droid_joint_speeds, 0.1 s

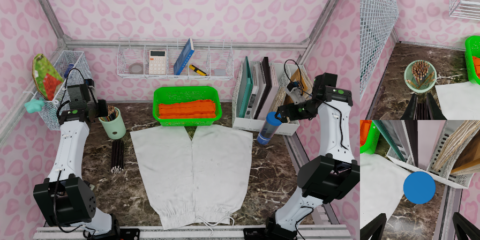R joints -21 103 114 -74 -16 -28, 407 -406 263, 50 11 -86, 21 -98 0, 92. L joints 11 87 86 -35 3 1, 445 384 285, 79 11 -60, 14 -99 0, 15. Camera -128 40 876, 64 0 -77, 0 -100 -1

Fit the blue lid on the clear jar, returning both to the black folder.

[0.00, -0.01, 0.00, 0.00, -0.01, -0.01, 0.00, 0.00, 0.00, 0.00, 0.00, 0.00, 0.00, 0.84]
